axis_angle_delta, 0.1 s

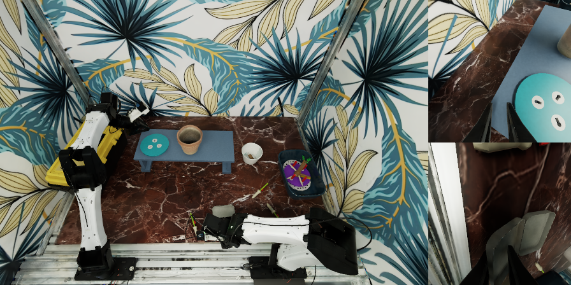R 126 -126 24, 34 3 -94, 93 10 34, 26. L 552 240 157, 35 -66 -67, -88 -47 0, 21. Camera -115 -56 882, 62 -2 -78, -1 -100 2

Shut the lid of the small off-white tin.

right position: 0.3 0.1 0.9; rotation: -0.05 1.00 -0.01 6.8; gripper: 2.6
left gripper: 2.0
